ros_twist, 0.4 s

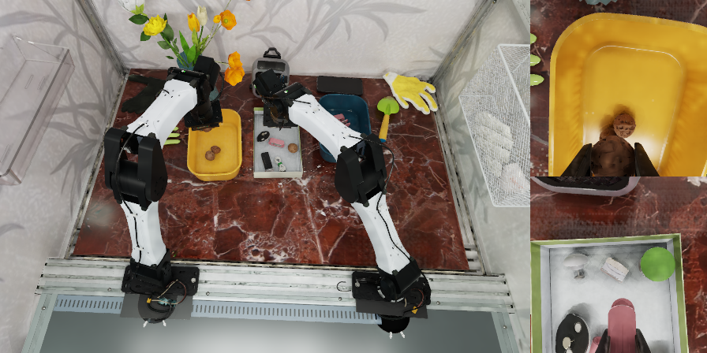R 483 -5 82, 47 -2 -88, 0 -100 2, 17. L 429 216 115, 24 5 -97, 23 -97 1, 30. Camera -130 27 891, 45 1 -89, 3 -100 1

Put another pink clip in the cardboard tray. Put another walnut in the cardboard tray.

right_twist: {linear: {x: 0.000, y: 0.001, z: 0.000}, angular: {x: 0.00, y: 0.00, z: 0.00}}
right_gripper: {position: 0.000}
left_twist: {linear: {x: 0.000, y: 0.000, z: 0.000}, angular: {x: 0.00, y: 0.00, z: 0.00}}
left_gripper: {position: 0.000}
